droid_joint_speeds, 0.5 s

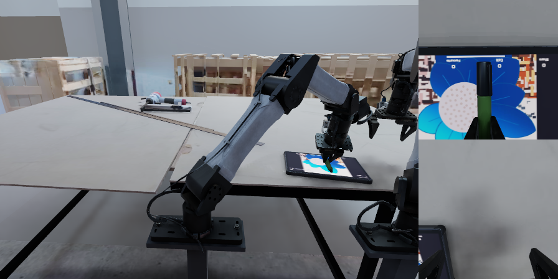R joints -24 120 105 -68 -2 -14, 398 -403 100, 13 -1 -99, -18 -98 -1, 95. L joints -56 137 114 -50 -16 -44, 336 -184 34, 38 -8 -92, -18 -98 1, 14. Camera -426 180 391, 93 5 -36, 6 -100 0

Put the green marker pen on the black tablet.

[0.00, 0.00, 0.00, 0.00, 0.00, 0.00, 0.00, 0.00, 0.02, 0.00, 0.01, 0.00, 0.00, 1.00]
